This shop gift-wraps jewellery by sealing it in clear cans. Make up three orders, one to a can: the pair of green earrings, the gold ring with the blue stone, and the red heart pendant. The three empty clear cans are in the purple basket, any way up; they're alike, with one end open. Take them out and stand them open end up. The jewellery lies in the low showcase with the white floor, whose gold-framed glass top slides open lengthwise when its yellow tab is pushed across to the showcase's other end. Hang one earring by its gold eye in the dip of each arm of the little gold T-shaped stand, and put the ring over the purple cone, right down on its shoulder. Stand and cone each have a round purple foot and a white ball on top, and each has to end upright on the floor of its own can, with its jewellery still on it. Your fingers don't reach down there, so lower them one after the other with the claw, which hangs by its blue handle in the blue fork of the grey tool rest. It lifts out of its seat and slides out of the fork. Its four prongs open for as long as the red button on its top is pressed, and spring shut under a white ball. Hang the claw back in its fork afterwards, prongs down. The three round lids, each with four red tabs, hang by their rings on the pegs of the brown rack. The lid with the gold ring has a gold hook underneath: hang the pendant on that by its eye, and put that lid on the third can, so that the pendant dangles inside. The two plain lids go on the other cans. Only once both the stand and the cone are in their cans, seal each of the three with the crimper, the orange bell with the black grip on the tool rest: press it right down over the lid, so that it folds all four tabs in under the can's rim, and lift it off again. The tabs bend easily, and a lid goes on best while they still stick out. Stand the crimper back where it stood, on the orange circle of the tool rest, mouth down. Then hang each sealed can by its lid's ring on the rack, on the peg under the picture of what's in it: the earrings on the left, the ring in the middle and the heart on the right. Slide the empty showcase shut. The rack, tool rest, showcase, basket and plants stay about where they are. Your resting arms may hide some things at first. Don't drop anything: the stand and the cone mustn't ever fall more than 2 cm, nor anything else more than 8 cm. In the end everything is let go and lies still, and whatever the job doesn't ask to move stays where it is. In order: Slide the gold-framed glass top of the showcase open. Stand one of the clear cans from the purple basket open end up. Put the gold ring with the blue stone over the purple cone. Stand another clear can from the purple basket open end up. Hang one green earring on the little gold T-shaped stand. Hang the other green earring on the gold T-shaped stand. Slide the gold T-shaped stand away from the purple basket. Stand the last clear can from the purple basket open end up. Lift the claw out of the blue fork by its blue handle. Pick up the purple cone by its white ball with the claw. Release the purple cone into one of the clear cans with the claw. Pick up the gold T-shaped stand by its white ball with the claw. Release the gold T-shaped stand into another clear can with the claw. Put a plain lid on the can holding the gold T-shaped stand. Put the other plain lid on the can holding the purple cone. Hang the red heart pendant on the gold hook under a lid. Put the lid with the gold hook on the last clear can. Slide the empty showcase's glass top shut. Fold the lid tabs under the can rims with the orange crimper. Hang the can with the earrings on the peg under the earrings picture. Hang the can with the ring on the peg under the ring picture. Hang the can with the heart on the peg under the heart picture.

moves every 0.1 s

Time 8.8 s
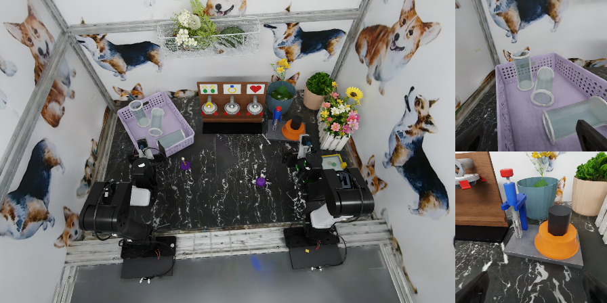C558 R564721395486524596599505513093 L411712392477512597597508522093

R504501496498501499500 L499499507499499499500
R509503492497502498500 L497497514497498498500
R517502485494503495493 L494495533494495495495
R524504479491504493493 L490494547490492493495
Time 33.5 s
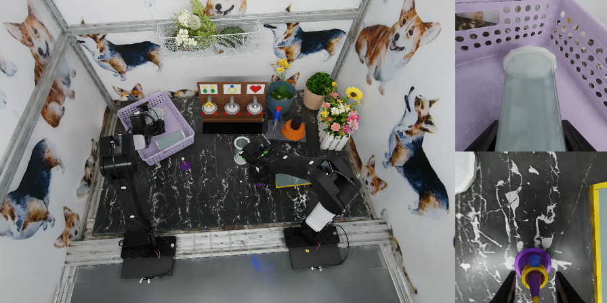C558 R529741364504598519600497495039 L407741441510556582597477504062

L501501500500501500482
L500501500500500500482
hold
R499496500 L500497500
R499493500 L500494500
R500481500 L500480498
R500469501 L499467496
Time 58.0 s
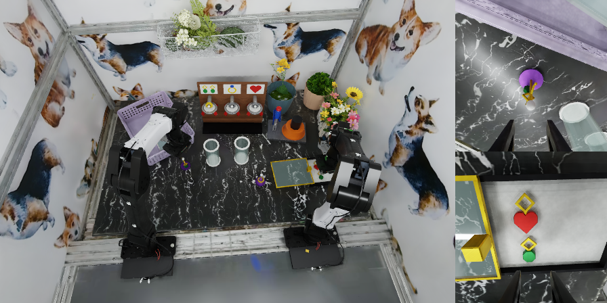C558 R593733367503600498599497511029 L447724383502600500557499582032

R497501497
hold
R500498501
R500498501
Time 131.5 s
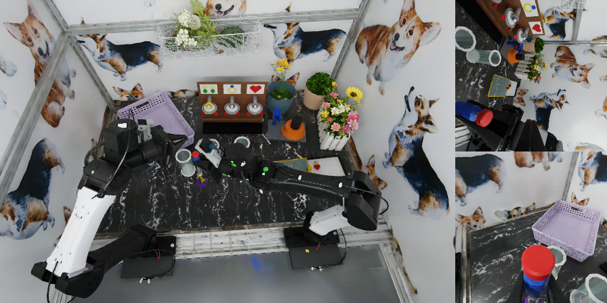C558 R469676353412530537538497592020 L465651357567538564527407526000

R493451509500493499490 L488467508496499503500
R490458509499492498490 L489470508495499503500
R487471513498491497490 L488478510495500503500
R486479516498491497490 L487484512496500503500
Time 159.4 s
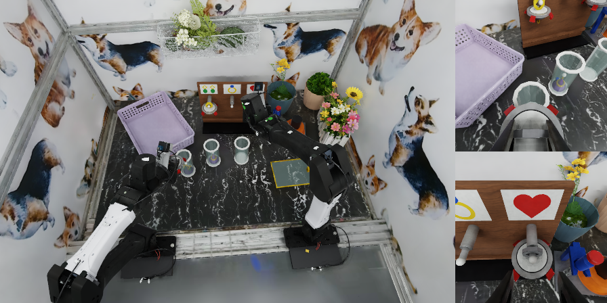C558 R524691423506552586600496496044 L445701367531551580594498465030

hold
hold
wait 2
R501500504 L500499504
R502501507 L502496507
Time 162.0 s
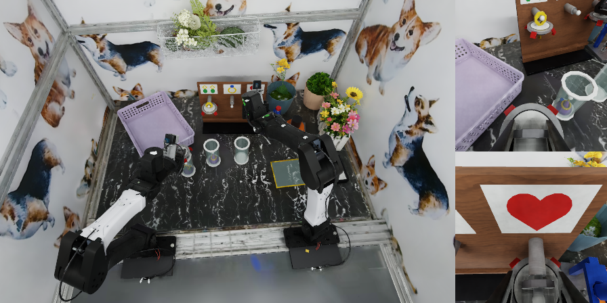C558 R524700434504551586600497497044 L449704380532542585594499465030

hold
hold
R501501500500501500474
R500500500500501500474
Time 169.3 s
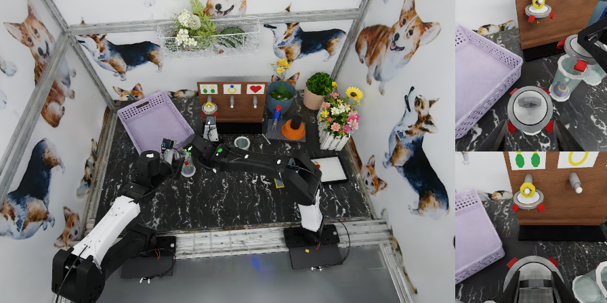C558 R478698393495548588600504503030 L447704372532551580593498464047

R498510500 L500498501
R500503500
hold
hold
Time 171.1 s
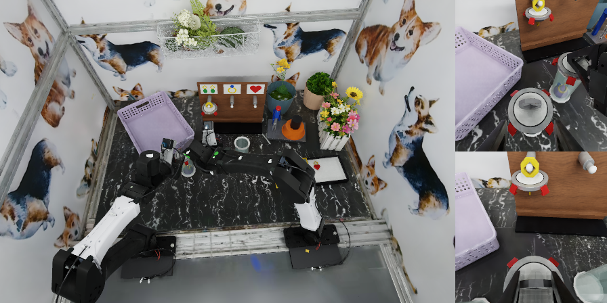C558 R477708393498551586600498504030 L447704372532550581593499464047

R500503500
R500503500
R500503500
R500503500
R500502500
R500502500
R500502500
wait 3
R500502500
R500502500499500499519
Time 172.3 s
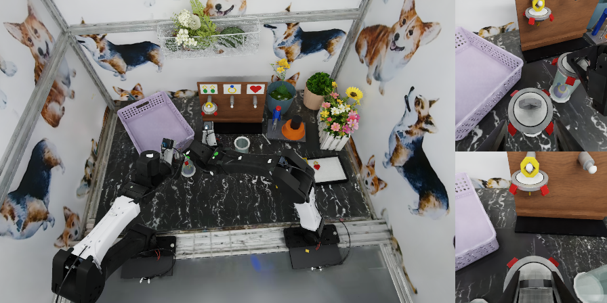C558 R477708393498551586600497504030 L447704372532550581593499464047

R500502499499500500519
R500501499499500500514
R500498499
R500497499
R500497499
R500495496
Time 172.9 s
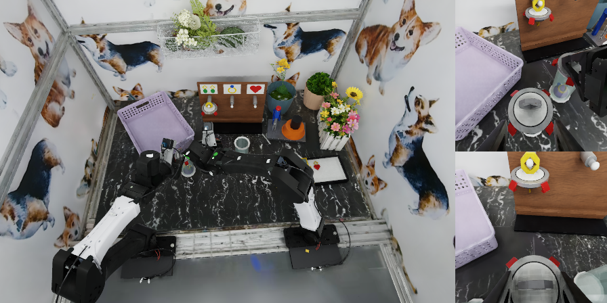C558 R477709393499552586600496504048 L447704372532550581593499464047

R499493492
R500485484
R500476478
R510459483499501499500
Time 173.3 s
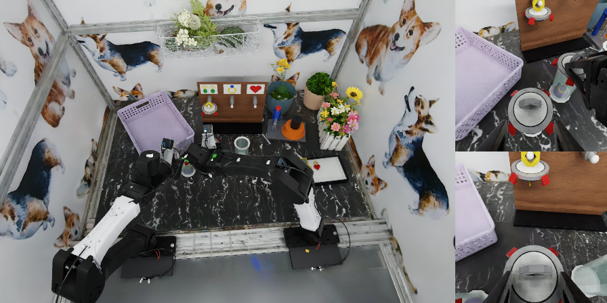C558 R477709389499554584600494505048 L447704372532550581593499464047

R522445492498502498500
R541435510496504495500
R556435522493504491500
R570447527488503487500 L501498502
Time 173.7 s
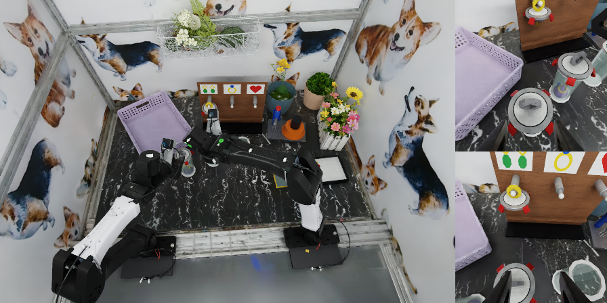C558 R487691395505556583600492499048 L447704372532550581593499464047

R575459525484501484500 L502495503499499500500
R578475517480498484500 L506479515499497500500
R579484511478497485500 L510465525498495500500
R581497504477496487500 L517455541498492499500
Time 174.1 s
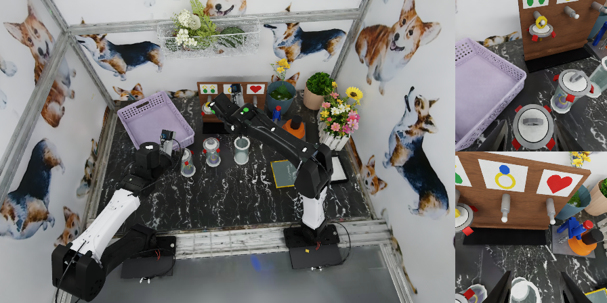C558 R512683406518567572598479495048 L448694378530547583594499467047

R580503499477495489500 L521459549496489500500
R576514492477494493495 L526477555495487500500
R573523487477493495495 L528490557495486500500
R568535482478493498495 L531505559497485500500
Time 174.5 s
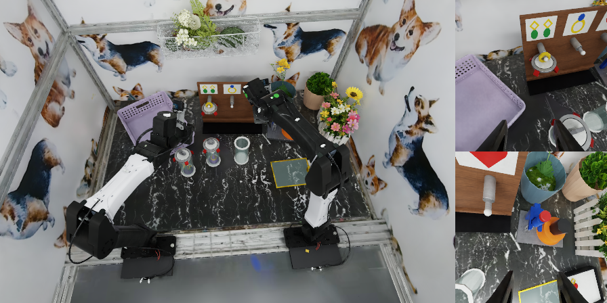C558 R540689408526579555595470498043 L458684398521550584597499476047

R563539480480492500500 L534515560497484500500
R556542477482492503500 L537522558499484500500
R551541479486492506500 L538521557501485499500
R546543478489492509500 L530516545503487498500
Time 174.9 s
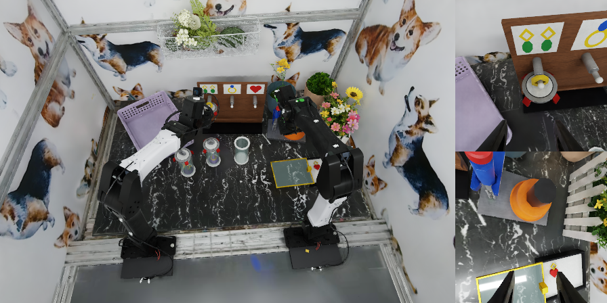C558 R564705400527590534595470504042 L470692417510553584599500488047

R544544476491493511500 L523511533503489498500
R540544473493493513500 L511505517503492498500
R537544472495492514500 L506500509503495498500
R533541470497492515500 L503501503501496499500
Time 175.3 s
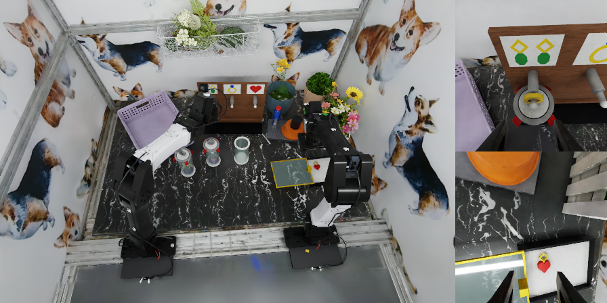C558 R582723389518596520598481506042 L473693423505551586600499494047

R531539468499492516500 L503503502
R521526476502492515500 L504503502
R511516483504492513500 L504507501
R499504497506491508500 L504507500
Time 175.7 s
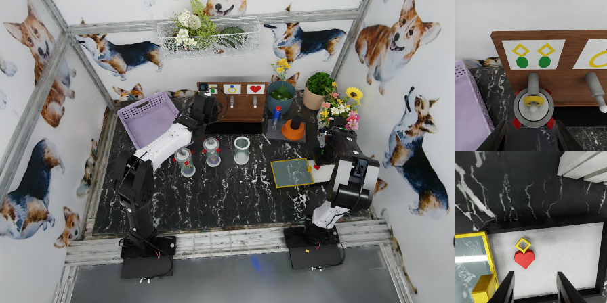C558 R593733378506599515600494505042 L474693424504550586600499496047

R493498503506492505500 L503506500
R492495504505493504500 L501502500
R493495503504495503500
R493496502503496503500
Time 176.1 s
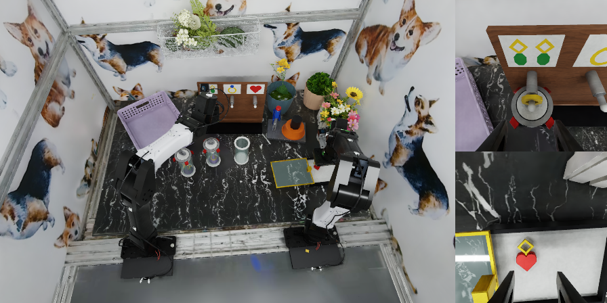C558 R592733379503599517599496509042 L474694424503551586600499497047

R493496502503497502500
R495496501503498502500
R496498499
R498500499
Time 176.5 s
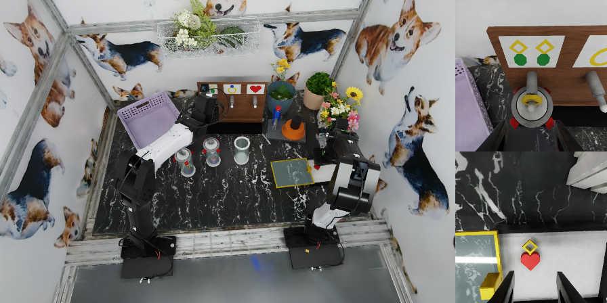C558 R591732379501598520599497511042 L474694424503551586600499497047

R499501499
hold
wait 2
R500503500499499501500 L500501503
R499506500 L499501507
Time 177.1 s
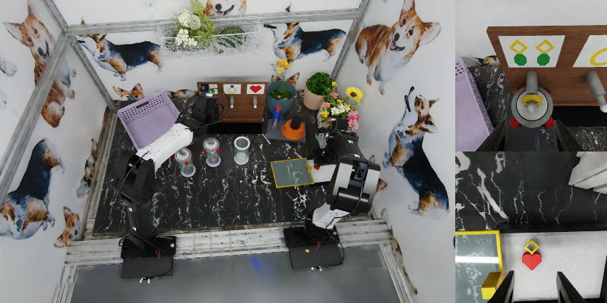C558 R591732379500598520599498512042 L474693424503551586600499497047

R499511499499498503500 L500503514
R498516499499497505500 L501506519
R499520499498498505500 L500511521
R500521500499498504500 L498514521
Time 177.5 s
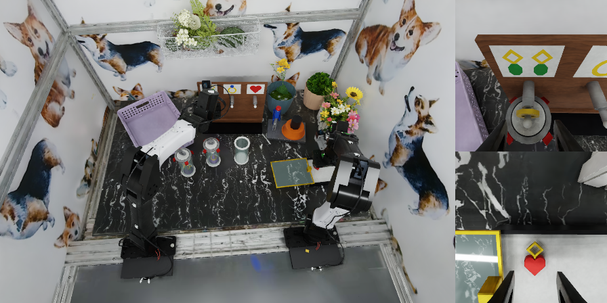C558 R590736379496598520599501514042 L475695429503551586600498498047

R500518501 L498516517
R501514501 L500515514
R501510502 L501512511
R502508502 L501509510502502499500
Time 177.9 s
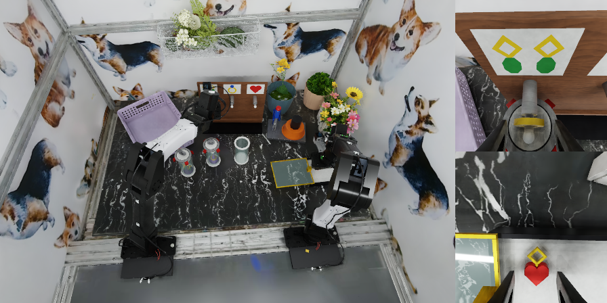C558 R590739379495598520599502515042 L475701432502553585600499498047

R501507501 L500506508503502499500
R501507499 L499505507
R501506498 L498506505
R501506498 L498509503
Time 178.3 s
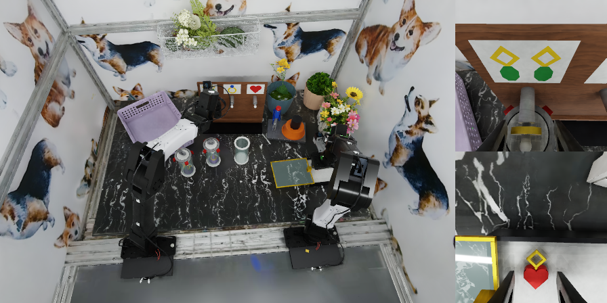C558 R590739379495598521599502516042 L476699434504550587600498497047

R501505498 L497511502
R500504499 L497511501
R500502499 L497511501
L497509501
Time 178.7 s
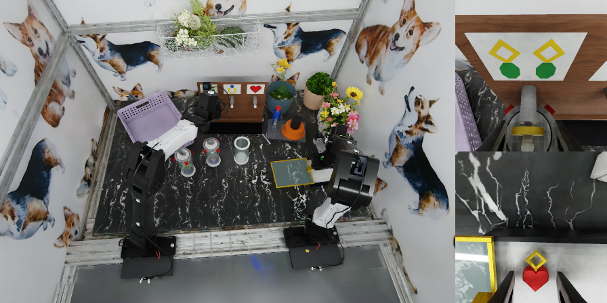C558 R590740379494598519599503515042 L475701434504550586600498497047

L499505501
hold
hold
hold
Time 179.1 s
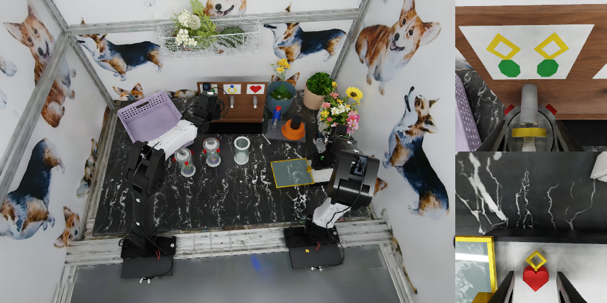C558 R590740379494598519599503515042 L475702434504550586600499496047

hold
hold
R500500500499501500471 L500500500499500500470
R500500500499501500471 L500500500499500500470
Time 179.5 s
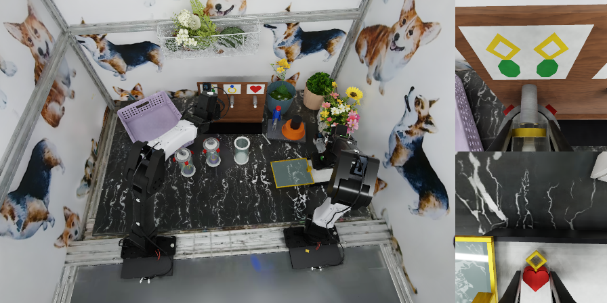C558 R590741379494598519599503515027 L475702434504550586600499496032

R500500500500501500484 L500500500499500500483
R500500500500500499489 L501500499499500500488
R500500500500500499489 L501500499499500500488
R500500500500500499489 L501500499499500500488
R501497500 L501499499
R501495500 L501498499
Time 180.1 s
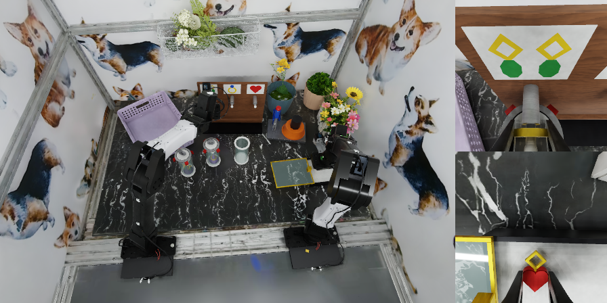C558 R590741379494598519599503515025 L475702434504551586600499496030

R501485500 L500497499
R501475499 L500495500
R494460501503499500490 L500495500
R487448502506497501490 L500494500
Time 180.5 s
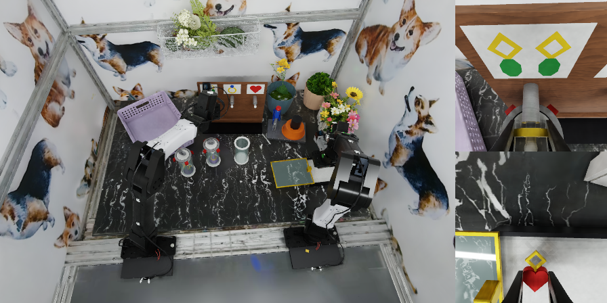C558 R590737379494598518599503515025 L475702434504552585600499496030

R467443506514492505490 L501494497
R449443509519488509490 L501495494
R433450510523484514490 L500495490
R426456511525481517490 L498495488
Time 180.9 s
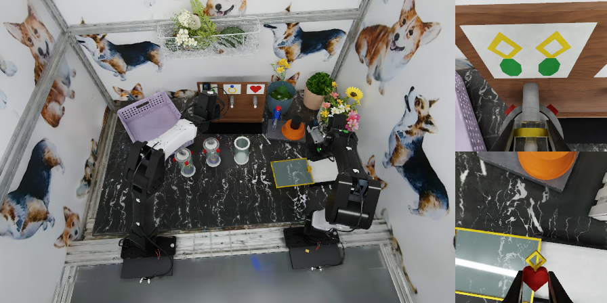C558 R576718381484592537596505529025 L475702434504552586600499496030

R423468508525479520490 L497495479
R423473507526478521490 L496495472
R425478505527476522490 L495485459500502500490
R426478504529475522490 L494478448498505500490
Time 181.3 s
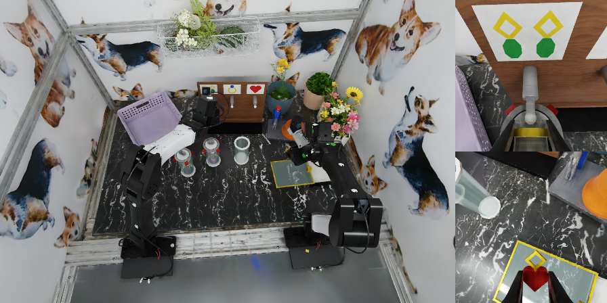C558 R553715379458578546584515552025 L474703426505553584600500494030

R427481501529474523490 L493460439499511500490
R428483498529473523490 L493437437502515497490
R432485494529472523490 L494434430503521497490
R434486491529471523490 L496445423502525498490
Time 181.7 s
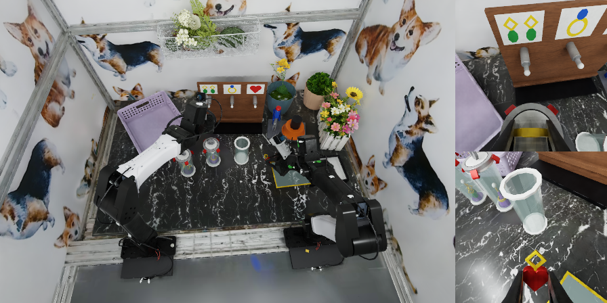C558 R532718373431558543563520575025 L472689406519555582598498479030

R440487488528471523490 L500476416500531500490
R444489486527471522490 L504500414498534501490
R450489485526473521490 L510523418499537501490
R454488483526474520490 L516533423501539500490
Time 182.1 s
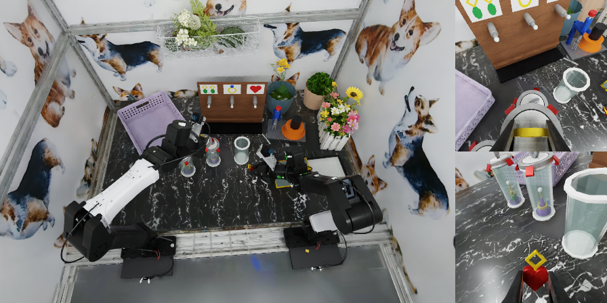C558 R517725366412540527537519591025 L472692380542560569586497450030

R460487483526476519490 L523540431504540497490
R464487483525477519490 L530540440507541493490
R468487483524478518490 L538533451510541490490
R471487482523479517490 L544525459512541487490
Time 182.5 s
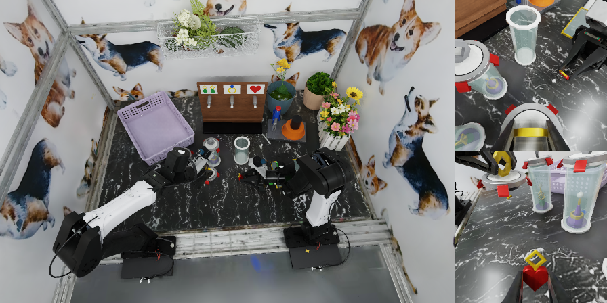C558 R507731360404525511515514598025 L478714360563564544562493422030

R478484485521483515490 L543506473514535485490
R483482489519487513490 L538495484514528485490
R489479496516492510490 L527483494513518487490
R493481498512495507490 L519478498512512489490
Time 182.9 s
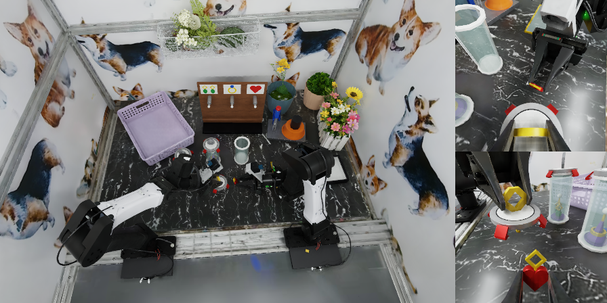C558 R503731356401516502503504600025 L487719355576558530541493409030

R496484499509497505490 L512480499510507491490
R497488498506497504490 L508484499508505493490
R497490498505498503490 L506487499506504494490
R497491498505498503490 L505488499506503495490
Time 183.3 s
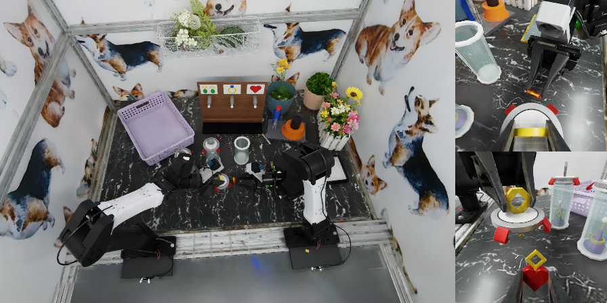C558 R503729356401513501501500600025 L489717355579554529537495407030

R498493499504498502490 L504490499505503496490
R499495500502499502490 L503491499504502497490
R499497500 L502493500503501497490
L501495500
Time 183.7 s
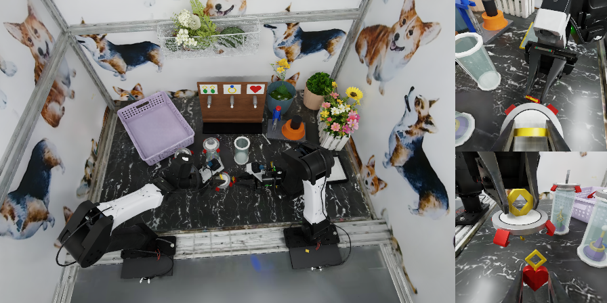C558 R502727356401511500500497600025 L490715355581550529535498406030

hold
hold
hold
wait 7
L501500501
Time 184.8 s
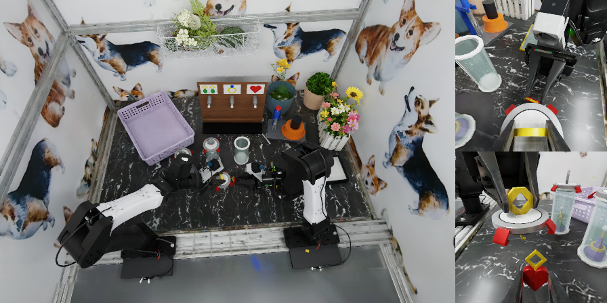C558 R502727356401511500500498600025 L490715355582549530535498406030

L503500501
L506499502
L509498504
L511498508
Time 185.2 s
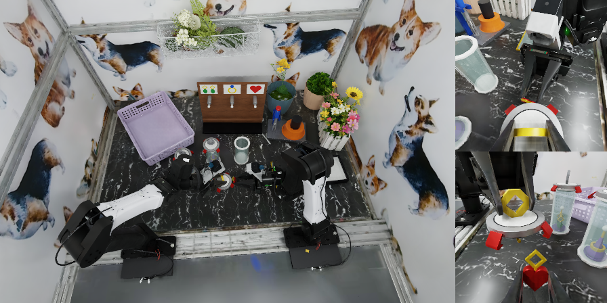C558 R502727356401511500500498600025 L491715353582550528533498406030

L513496511
L514494513
L514493513501497499490
L512493512501497499490
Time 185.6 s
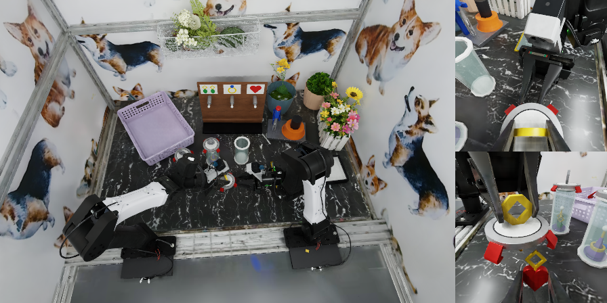C558 R502727356401511500500498600025 L494716354582551527533497406030

L510494511501497499490
L508494510501497499490
L507495510501497499490
L505495510
